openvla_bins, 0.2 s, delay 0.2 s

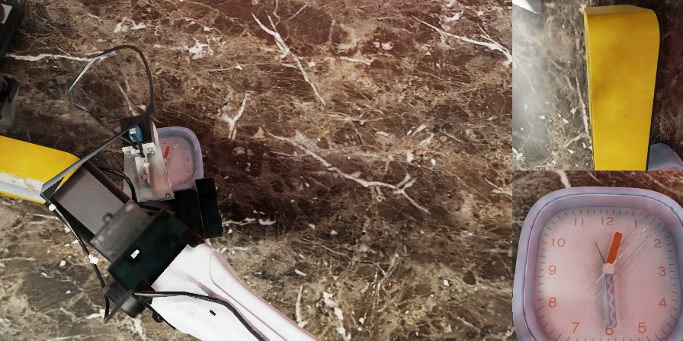R -115 36 733, -7 -25 97, 99 -15 3, 95. L -278 -21 633, 0 32 95, 25 -92 31, 71. Camera 754, 0 -31 -95

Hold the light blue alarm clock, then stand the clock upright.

128 128 128 128 128 128 255 128 128 128 128 128 128 190
